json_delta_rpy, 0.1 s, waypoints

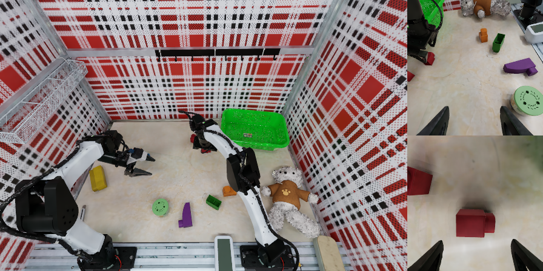R 482 -79 57, 29 -5 -96, -16 -99 1, 79. L 300 161 180, -1 -86 -51, -99 8 -11, 57. Camera -52 -69 805, 64 0 -77, -1 -100 -1

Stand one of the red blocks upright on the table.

{"right": {"position": {"x": -0.3, "y": -0.1, "z": 4.0}, "rotation": {"roll": -0.1, "pitch": 0.2, "yaw": -0.2}, "grip": 0.84}, "left": {"position": {"x": 0.4, "y": -0.3, "z": 0.6}, "rotation": {"roll": 0.2, "pitch": 0.0, "yaw": 0.2}}}
